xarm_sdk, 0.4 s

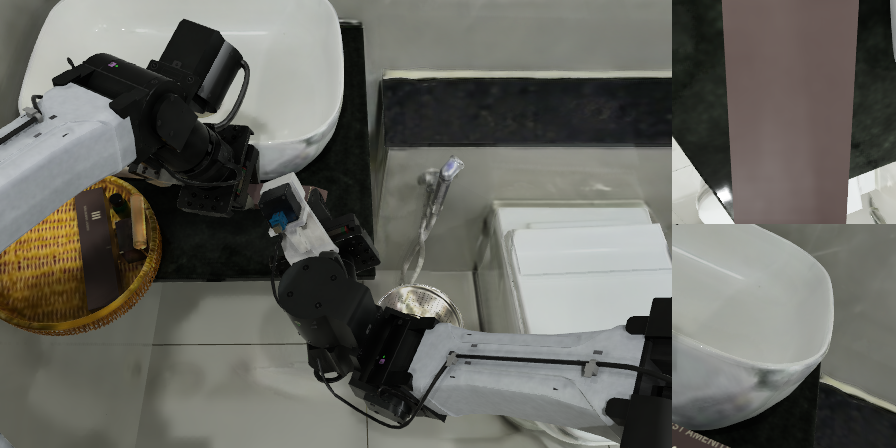R 319 14 184, 98 13 -14, 17 -91 38, 0. L 356 100 141, 20 -30 -93, 94 -21 27, 27. Camera 0 -2 701, 49 -1 -87, 0 -100 1
right.set_servo_cartesian([319.4, 13.5, 183.7, 110.7, -66.0, 78.4])
right.set_gripper_position(0)
left.set_servo_cartesian([355.7, 99.8, 140.6, 163.8, 14.1, 73.4])
left.set_gripper_position(244)

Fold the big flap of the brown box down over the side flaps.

right.set_servo_cartesian([322.3, 12.6, 171.7, 111.2, -65.2, 78.2])
left.set_gripper_position(221)
